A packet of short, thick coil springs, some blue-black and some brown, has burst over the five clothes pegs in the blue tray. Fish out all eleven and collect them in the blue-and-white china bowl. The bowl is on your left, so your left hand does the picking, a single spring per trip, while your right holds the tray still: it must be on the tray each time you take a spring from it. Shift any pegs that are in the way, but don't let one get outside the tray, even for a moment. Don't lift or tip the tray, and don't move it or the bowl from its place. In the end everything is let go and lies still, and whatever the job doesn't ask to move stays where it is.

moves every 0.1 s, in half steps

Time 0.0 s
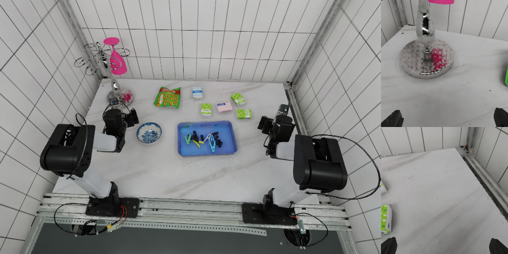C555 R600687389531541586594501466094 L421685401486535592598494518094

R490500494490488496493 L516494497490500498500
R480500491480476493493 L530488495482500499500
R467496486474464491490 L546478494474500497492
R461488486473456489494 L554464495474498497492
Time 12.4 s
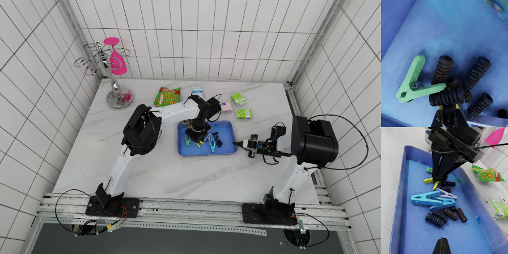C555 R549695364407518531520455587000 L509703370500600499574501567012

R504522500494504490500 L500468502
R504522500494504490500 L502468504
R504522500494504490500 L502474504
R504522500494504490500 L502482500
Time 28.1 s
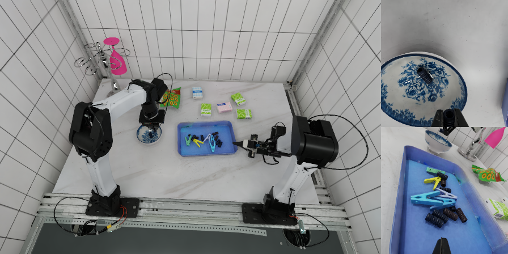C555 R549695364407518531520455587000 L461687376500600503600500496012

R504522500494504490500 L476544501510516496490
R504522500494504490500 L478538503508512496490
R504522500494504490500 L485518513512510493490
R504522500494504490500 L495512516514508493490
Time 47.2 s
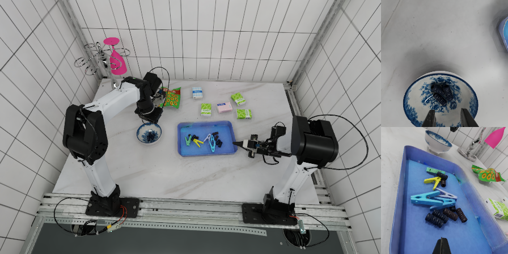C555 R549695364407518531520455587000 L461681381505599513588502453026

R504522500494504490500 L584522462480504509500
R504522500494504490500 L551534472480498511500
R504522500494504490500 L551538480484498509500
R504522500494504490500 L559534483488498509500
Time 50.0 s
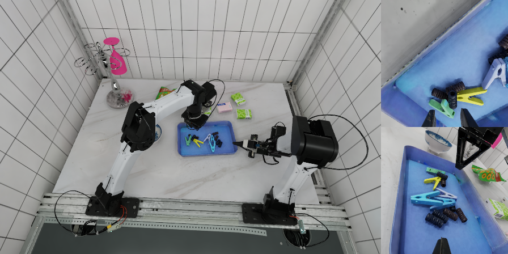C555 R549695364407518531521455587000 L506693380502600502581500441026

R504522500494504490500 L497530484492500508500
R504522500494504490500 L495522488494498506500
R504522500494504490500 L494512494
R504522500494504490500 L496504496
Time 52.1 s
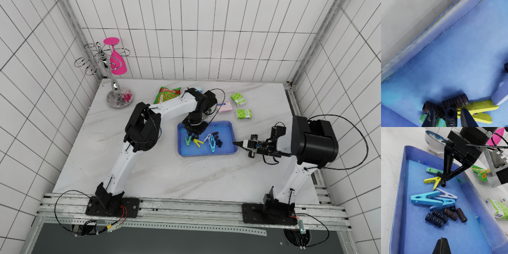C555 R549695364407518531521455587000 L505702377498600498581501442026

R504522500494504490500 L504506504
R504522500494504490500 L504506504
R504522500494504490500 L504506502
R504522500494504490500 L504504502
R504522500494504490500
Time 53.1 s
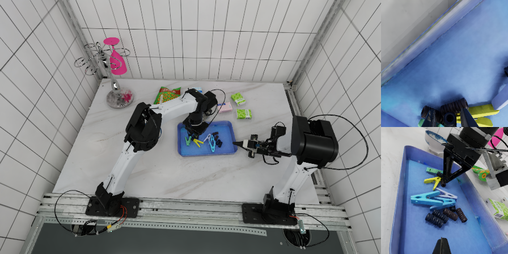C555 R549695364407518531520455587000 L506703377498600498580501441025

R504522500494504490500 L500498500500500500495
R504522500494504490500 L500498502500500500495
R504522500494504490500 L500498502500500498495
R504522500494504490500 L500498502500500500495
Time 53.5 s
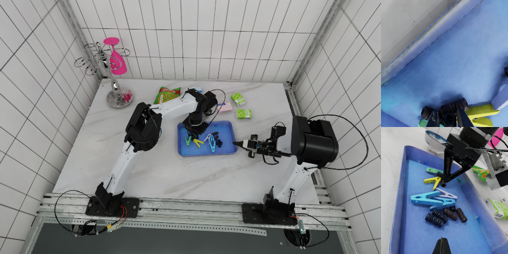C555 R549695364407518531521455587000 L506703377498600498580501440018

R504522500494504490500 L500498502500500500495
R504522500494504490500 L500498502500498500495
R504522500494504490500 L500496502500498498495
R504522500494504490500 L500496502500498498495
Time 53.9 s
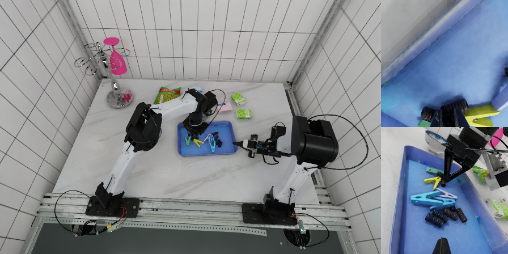C555 R549695364407518531521455587000 L506703377498600498580501440013

R504522500494504490500 L500496500500498500495
R504522500494504490500 L500496500500500500495
R504522500494504490500 L500496502502500500495
R504522500494504490500 L498490502500500500508
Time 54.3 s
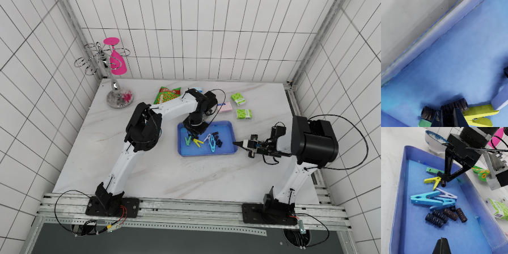C555 R549695364407518531521455587000 L506703377498600498580501440012

R504522500494504490500 L500484500
R504522500494504490500 L500478500
R504522500494504490500 L500476498
R504522500494504490500 L498484496
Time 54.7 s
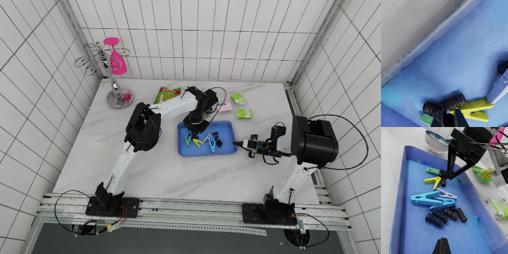C555 R549695364407518531521455587000 L506700378498600499580501440012

R504522500494504490500 L496490496
R504522500494504490500 L496494496
R504522500494504490500 L498496498
R504522500494504490500 L498496498
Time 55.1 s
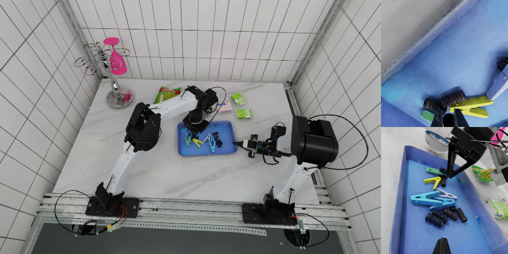C555 R549695364407518531521455587000 L506700377498600498580501440012

R504522500494504490500 L500496498
R504522500494504490500
R504522500494504490500
R504522500494504490500
R504522500494504490500
R504522500494504490500
R504522500494504490500
R504522500494504490500
R504522500494504490500
R504522500494504490500 L484470501502500498500
R504522500494504490500 L468442502504502498500
R504522500494504490500 L442432499506504498500
R504522500494504490500 L420426498508504496500
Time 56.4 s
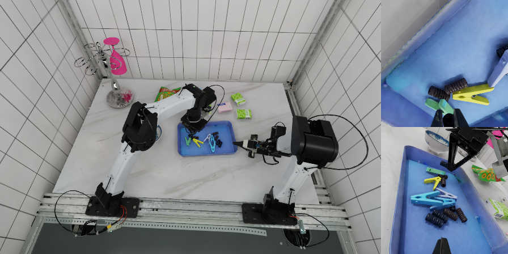C555 R549695364407518531521455587000 L502695376498600498580501439012

R504522500494504490500 L410436500506504498500
R504522500494504490500 L410454506508504496500
R504522500494504490500 L414472508508506498500
R504522500494504490500 L410482502506508498500
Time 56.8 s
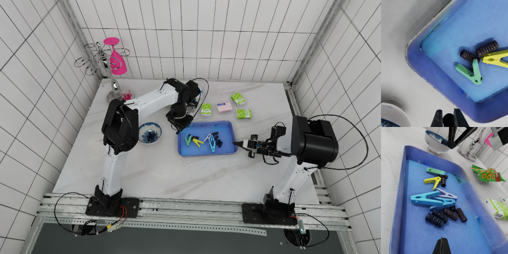C555 R549695364407518531521455587000 L487688376499600499580500440012

R504522500494504490500 L410482506510508498500
R504522500494504490500 L410480506512510495500
R504522500494504490500 L412480504512510495500
R504522500494504490500 L412486504512510495500
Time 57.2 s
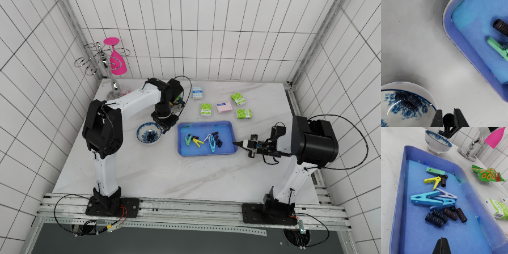C555 R549695364407518531521455587000 L472685375500600501579501438012

R504522500494504490500 L412494502512510497500
R504522500494504490500 L412502500510510498500
R504522500494504490500 L430520501510510498500
R504522500494504490500 L450532504510510498500
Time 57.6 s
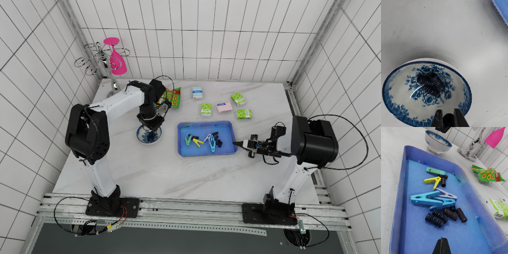C555 R549695364407518531521455587000 L458687374500600502578501437012

R504522500494504490500 L468540506510510498500
R504522500494504490500 L478536507510508498500
R504522500494504490500 L482522511512506495500
R504522500494504490500 L489514513512504495500
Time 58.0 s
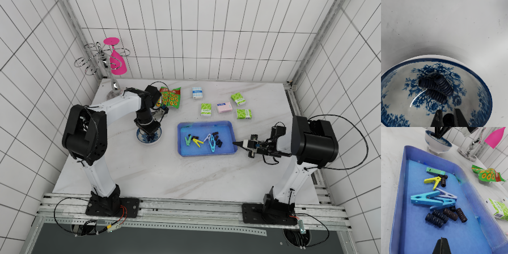C555 R549695364407518531521455587000 L455693373500600503576502434012

R504522500494504490500 L495512512512504495500
R504522500494504490500 L496514510510502498500
R504522500494504490500 L496516508508502498500
R504522500494504490500 L496516506508502498500
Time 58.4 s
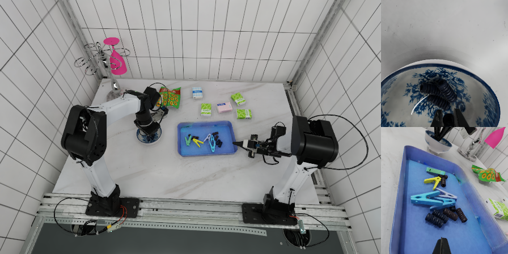C555 R549695364407518531521455587000 L454695374501600505575502434012

R504522500494504490500 L496518506508502498500
R504522500494504490500 L496518504506502500500
R504522500494504490500 L496510504506502500500
R504522500494504490500 L496506506
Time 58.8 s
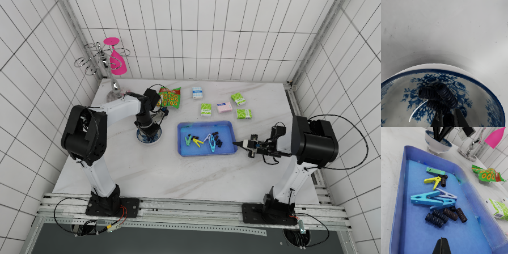C555 R549695364407518531521455587000 L455697374502600506574503433012

R504522500494504490500 L494506502
R504522500494504490500 L494506500
R504522500494504490500 L494506498
R504522500494504490500 L494504498
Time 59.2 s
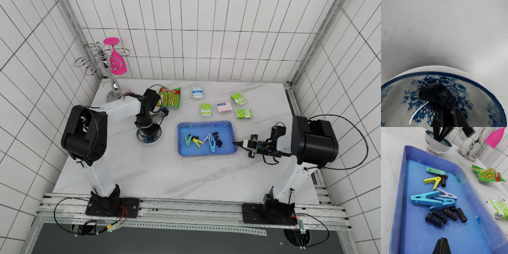C555 R549695364407518531521455587000 L455698374502600507574503433012

R504522500494504490500 L494502500
R504522500494504490500 L496498502
R504522500494504490500 L498496504
R504522500494504490500 L500496502
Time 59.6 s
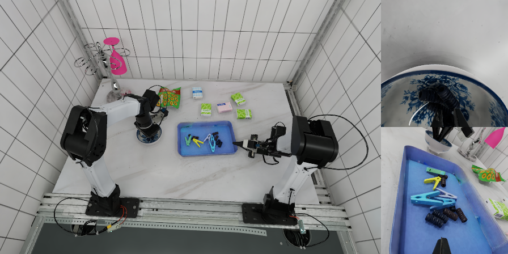C555 R549695364407518531521455587000 L454698374502600507574504433012

R504522500494504490500
R504522500494504490500
R504522500494504490500
R504522500494504490500
R504522500494504490500 L500498498500498500514
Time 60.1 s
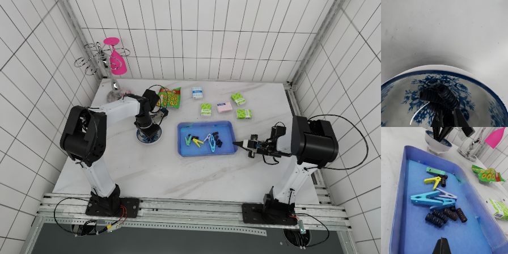C555 R549695364407518531521455587000 L454698374502600508574504433014

R504522500494504490500 L500494500500498500512
R504522500494504490500 L502462500500500498507
R504522500494504490500 L506430500502502496500
R504522500494504490500 L541412510504502494500
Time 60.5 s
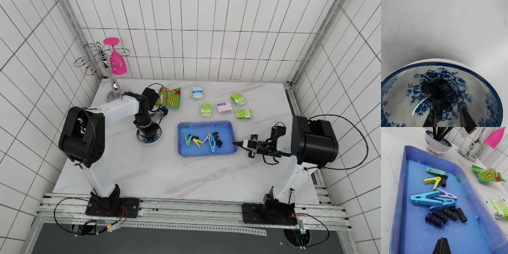C555 R549695364407518531521455587000 L454693374503600509574504433024

R504522500494504490500 L575408520506502494500
R504522500494504490500 L595442518502502494500
R504522500494504490500 L602482507496502496500
R504522500494504490500 L592520502488498501500
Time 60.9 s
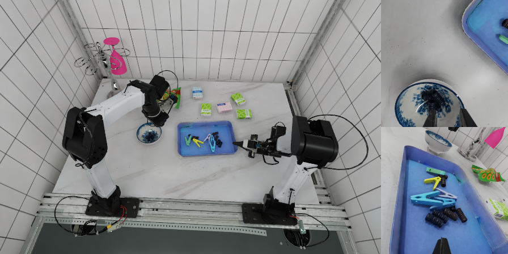C555 R549695364407518531521455587000 L468681379507599515571506430024

R504522500494504490500 L588534502488496501500
R504522500494504490500 L592530506492496498500
R504522500494504490500 L599522509
R504522500494504490500 L601522511498496496505
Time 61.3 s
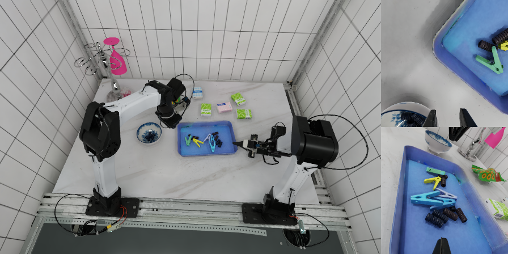C555 R549695364407518531521455587000 L482685379508599512570503429025

R504522500494504490500 L601528511498496496505
R504522500494504490500 L596534505
R504522500494504490500 L596534507498496498500
R504522500494504490500 L598534507500496498500
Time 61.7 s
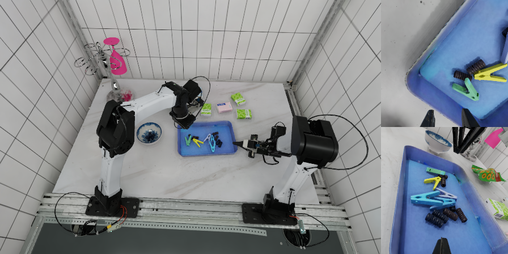C555 R549695364407518531521455587000 L496688380510599512570502428028

R504522500494504490500 L598534505500496498500
R504522500494504490500 L598536505500496498505
R504522500494504490500 L596538505498496498505
R504522500494504490500 L592540504498496500500
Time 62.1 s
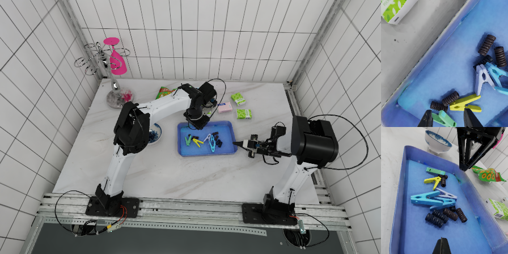C555 R549695364407518531521455587000 L512691382514598514569500428032

R504522500494504490500 L584540502498498502500
R504522500494504490500 L574538498
R504522500494504490500 L560536497498498504500
R504522500494504490500 L546536496496496504500
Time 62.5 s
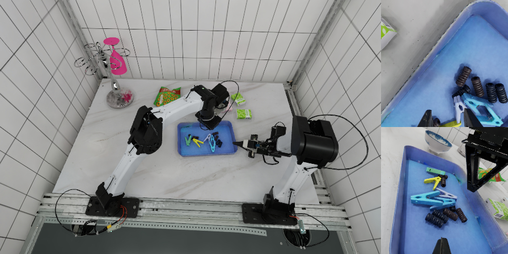C555 R549695364407518531521455587000 L524693383516598515568500427032

R504522500494504490500 L532534494496496504500
R504522500494504490500 L528534495496496504500
R504522500494504490500 L526534493
R504522500494504490500 L526534493
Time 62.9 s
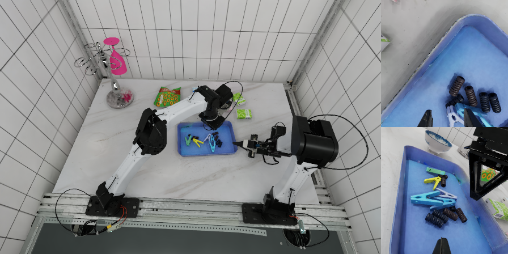C555 R549695364407518531521455587000 L528694383517597515569499428032

R504522500494504490500 L526534493498500504500
R504522500494504490500 L524534493
R504522500494504490500 L522534493
R504522500494504490500 L522532493
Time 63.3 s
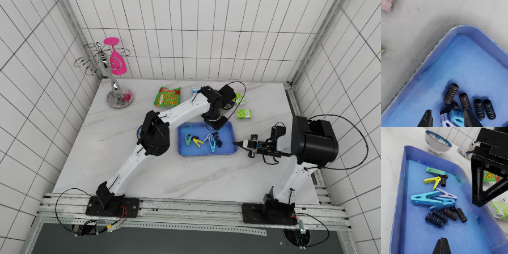C555 R549695364407518531521455587000 L531694383518597515568499427032

R504522500494504490500 L514534491498500506500
R504522500494504490500 L508534490496498506500
R504522500494504490500 L506532492496498506500
R504522500494504490500 L506532494496498506500
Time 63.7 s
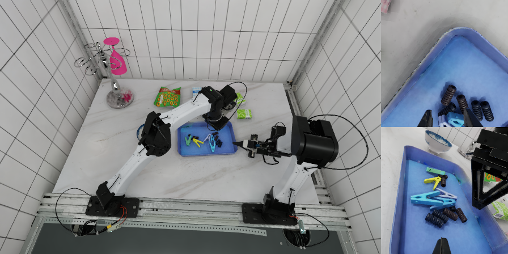C555 R549695364407518531521455587000 L531694383517597515568499427032

R504522500494504490500 L506532494498498506500
R504522500494504490500 L506532494
R504522500494504490500 L504530492
R504522500494504490500 L504522494
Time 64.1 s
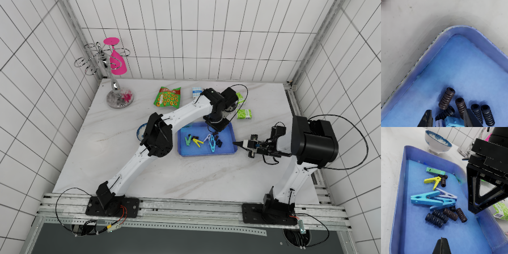C555 R549695364407518531521455587000 L532697382515598514569500427033

R504522500494504490500 L502512498
R504522500494504490500 L500504502
R504522500494504490500 L500496504
R504522500494504490500 L500496504
R504522500494504490500 L500496504
R504522500494504490500 L500496504
R504522500494504490500 L500496502
R504522500494504490500 L500496502
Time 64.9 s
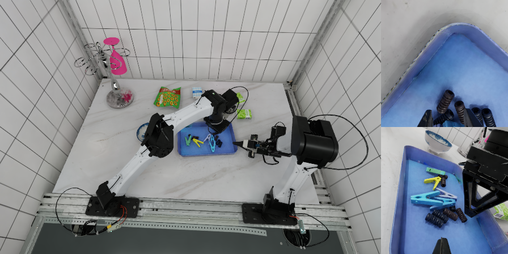C555 R549695364407518531521455587000 L532699382514598514569500428033

R504522500494504490500
R504522500494504490500
R504522500494504490500
R504522500494504490500 L504508502
R504522500494504490500 L504520504
R504522500494504490500 L504522506
R504522500494504490500 L504530504
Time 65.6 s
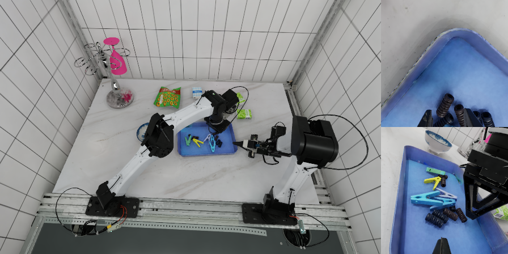C555 R549695364407518531521455587000 L533699383516598515569500428033

R504522500494504490500 L502532502
R504522500494504490500 L502538500
R504522500494504490500 L500542500
R504522500494504490500 L500542500
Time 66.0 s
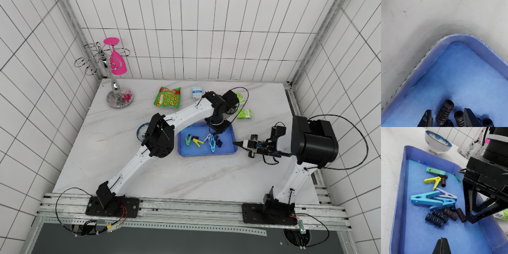C555 R549695364407518531521455587000 L534701383516597516569500428033

R504522500494504490500 L500542500
R504522500494504490500 L500538498
R504522500494504490500 L498532498
R504522500494504490500 L498528498
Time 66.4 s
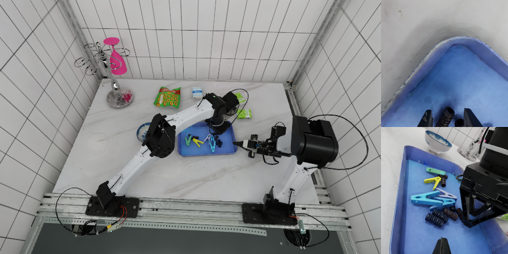C555 R549695364407518531521455587000 L535703384516597516569500428033

R504522500494504490500 L496524498
R504522500494504490500 L496524496
R504522500494504490500 L496524496
R504522500494504490500 L496524494
R504522500494504490500 L494522496
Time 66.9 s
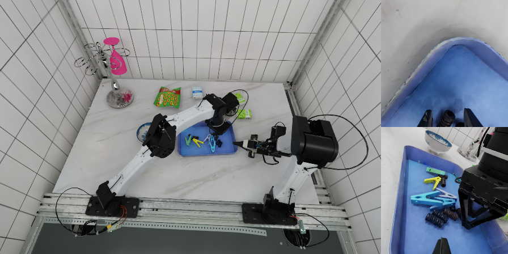C555 R549695364407518531521455587000 L534705383515598515569500428033

R504522500494504490500 L496514496
R504522500494504490500 L500504498
R504522500494504490500
R504522500494504490500
R504522500494504490500
R504522500494504490500
R504522500494504490500 L500498500500500500495
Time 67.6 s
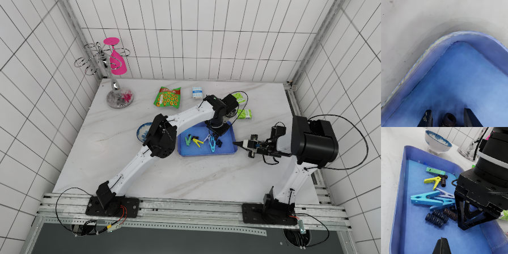C555 R549695364407518531521455587000 L534707383515598514569500428032

R504522500494504490500 L500498500500500500495
R504522500494504490500 L500498502500500500495
R504522500494504490500 L500498500500500500495
R504522500494504490500 L500498500500500500495
